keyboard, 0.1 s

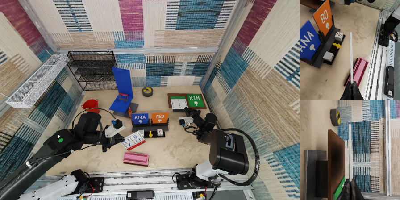R 243 642 467, -47 9 88, 0 -99 11, 4. L -142 558 222, 74 65 19, 36 -14 -92, 4. Camera 784, -1 76 65, 100 1 0

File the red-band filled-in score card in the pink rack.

R> x4 L> d4 f5 s10 i2 e6 j3 x4
